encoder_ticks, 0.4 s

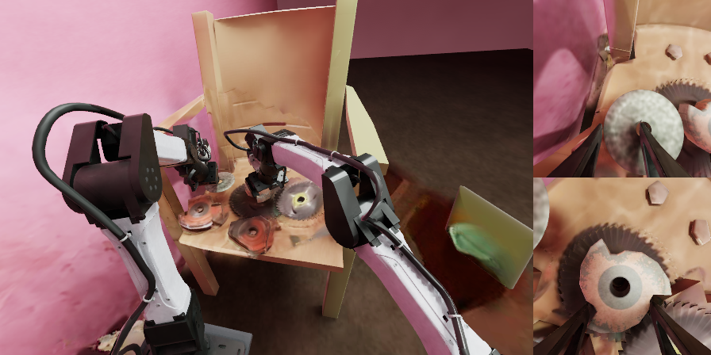R joints 43 152 143 -55 2 1, 448 182 -43, 32 28 -90, 66 -75 0, 75. L joints 20 107 70 -18 7 6, 444 368 -15, 57 8 -82, 18 -98 3, 46. Camera -80 5 462, 74 23 -63, 21 -97 -11
2539,3777,3671,1417,2066,2062,75,2271,3269,2839,1838,2126,2121,46

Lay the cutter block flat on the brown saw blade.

2541,3789,3622,1473,2070,2063,35,2281,3294,2865,1834,2109,2138,36
